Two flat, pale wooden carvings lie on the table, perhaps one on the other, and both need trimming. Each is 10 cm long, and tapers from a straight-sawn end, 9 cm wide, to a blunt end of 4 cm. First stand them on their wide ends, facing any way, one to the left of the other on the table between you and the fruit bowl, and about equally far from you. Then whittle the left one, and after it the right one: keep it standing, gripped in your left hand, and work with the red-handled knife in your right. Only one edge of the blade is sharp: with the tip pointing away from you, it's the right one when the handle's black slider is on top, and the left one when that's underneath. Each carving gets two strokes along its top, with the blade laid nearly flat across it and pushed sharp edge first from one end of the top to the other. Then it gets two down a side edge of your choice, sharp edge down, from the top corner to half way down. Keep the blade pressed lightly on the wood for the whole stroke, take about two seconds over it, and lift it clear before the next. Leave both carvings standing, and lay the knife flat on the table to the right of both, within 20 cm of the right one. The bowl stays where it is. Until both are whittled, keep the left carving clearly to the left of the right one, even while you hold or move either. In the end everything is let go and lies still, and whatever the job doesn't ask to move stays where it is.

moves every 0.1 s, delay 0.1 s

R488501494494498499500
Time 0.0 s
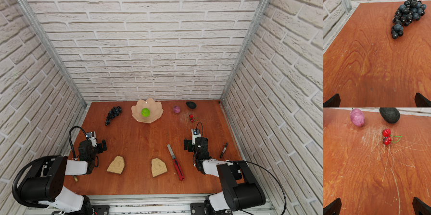C548 R548705362498550587600493506092 L389708358476548584597510522091

R476501488489495498500
R464499483484493497500
R460493484483493497500
R471496486485496497500
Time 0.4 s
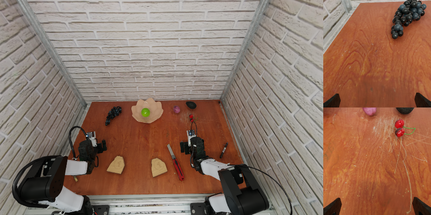C548 R537706358492560579598491516092 L389708358476548584597510522091

R475502481482497496500
R474506477479497495500
R477501481482498496500
R472499481482497496500
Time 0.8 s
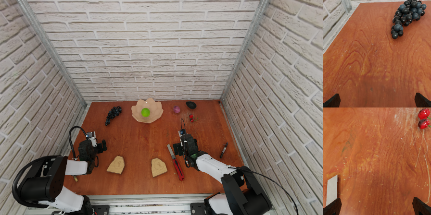C548 R526705352489573568596491525092 L389708358476548584597510522091

R473504477480497495500
R478506479481498495500
R475504476480497495500
R474503475479497494500
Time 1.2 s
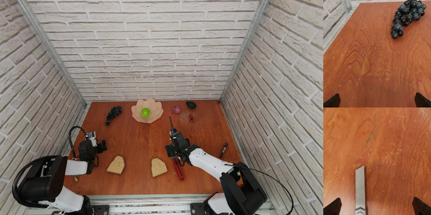C548 R517706347489583555594491532092 L389708358476548584597510522091

R477501478482497495500
R473501475480496495500
R473502471478495495500
R476502475480496495500
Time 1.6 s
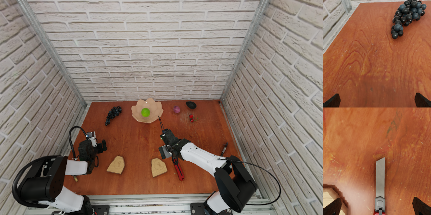C548 R507705342491591540592493539092 L389708358476548584597510522091

R476502473480496496500
R480502472481497495500
R481501474482497495500
R484500477484497496500
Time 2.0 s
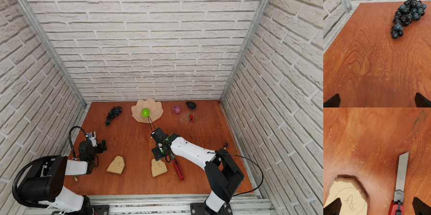C548 R498705337492596525589496545092 L389708358476548584597510522091

R489500479486498496500
R492500482488498496500
R493500483489498496500
R494500484490498497500
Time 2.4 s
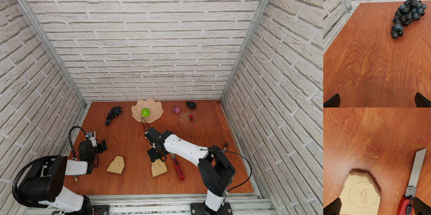C548 R494705333494598516588498548092 L389708358476548584597510522091

R495500486491499497500
R495499487491499497500
R494499487491499497500
R495499488492499497500
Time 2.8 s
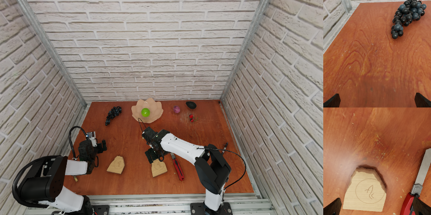C548 R492705331494599511587499549092 L389708358476548584597510522091

R498500488493499497500
R501500490494500498500
R502500491495500498500
R502500493496500498500
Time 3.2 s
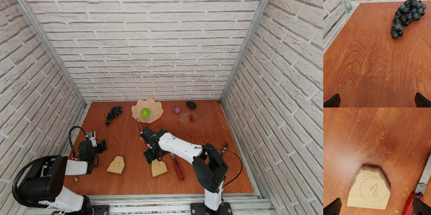C548 R491705330495599509586500550092 L389708358476548584597510522091

R502499493496500498500
R502499495497500498500
R501500496
R501500497
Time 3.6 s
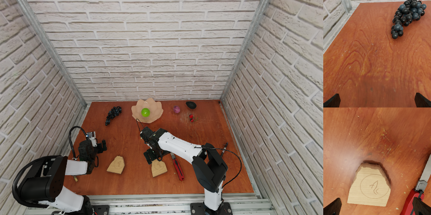C548 R491705329496600506586500550092 L389708358476548584597510522091

hold
hold
hold
hold
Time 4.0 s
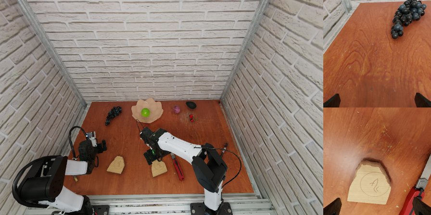C548 R491705328497600505586500550092 L389708358476548584597510522091

R497506501495500498500
R495512501491500495500
R494519501485500492500
R497523497481499489500
R500522493481499489500
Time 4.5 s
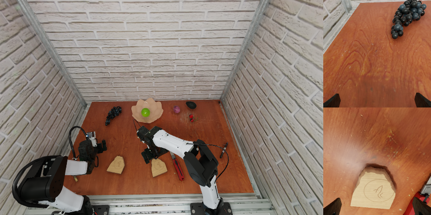C548 R487710330503600495586500550092 L389708358476548584597510522091

R504519492482499490500
R509512491486499492500
R511509492489499494500
R511508492491499495500
